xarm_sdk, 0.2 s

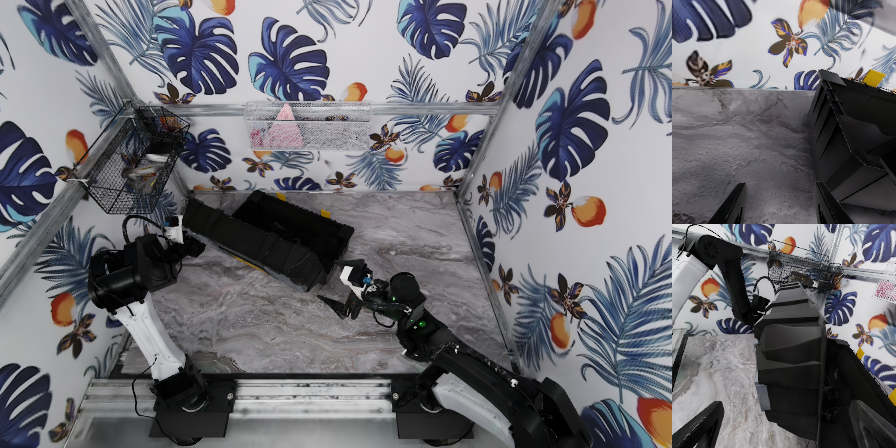R 211 -48 255, 43 90 -3, 89 -42 17, 92. L 488 406 82, 88 -44 -19, -38 -88 27, 50. Camera -125 -60 894, 63 0 -78, 0 -100 0
right.set_servo_cartesian([211.4, -47.5, 255.0, 101.0, -80.1, 143.7])
right.set_gripper_position(847)
left.set_servo_cartesian([488.4, 406.3, 81.6, 125.6, -71.0, 29.5])
left.set_gripper_position(459)

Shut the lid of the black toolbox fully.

right.set_servo_cartesian([221.5, -42.5, 265.0, 88.9, -75.6, 152.5])
right.set_gripper_position(850)
left.set_servo_cartesian([488.3, 406.1, 81.8, 125.5, -70.9, 29.5])
left.set_gripper_position(457)
